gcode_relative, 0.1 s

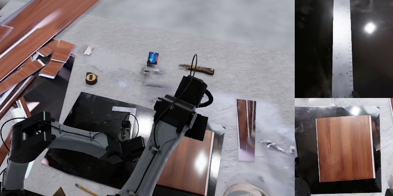R 274 -272 314, 46 0 -89, 0 -100 0, 92. L 286 -77 37, 58 11 -80, 18 -98 0, 23. Camera -194 -309 1035, 59 18 -79, 29 -96 0

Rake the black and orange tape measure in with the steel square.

T2 G91 G1 X0.0 Y-0.1 Z-3.0 A0.0 B0.0 C-0.2 S0.0
